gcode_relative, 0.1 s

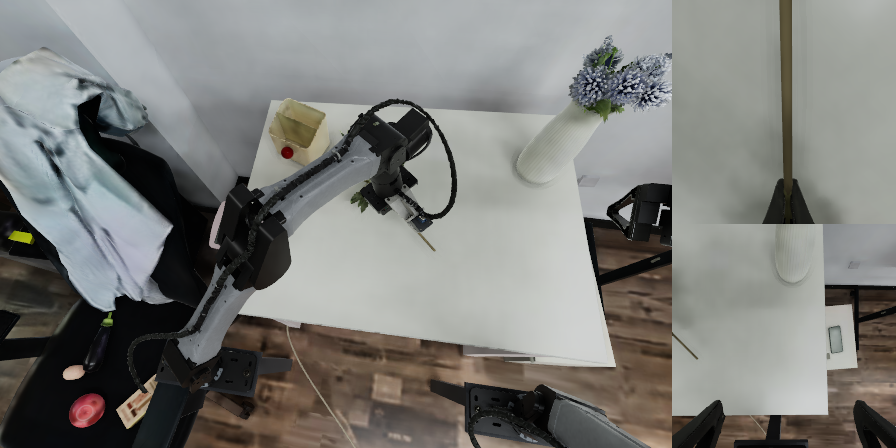R 273 -357 314, 48 0 -88, -2 -100 -1, 93. L 380 -41 64, 2 -22 -98, -67 72 -17, 5. Camera 52 -2 716, 38 12 -92, 13 -99 -7

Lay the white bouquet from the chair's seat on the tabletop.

T2 G91 G1 X-0.4 Y1.1 Z-8.3 A0.1 B0.3 C0.2 S2.7
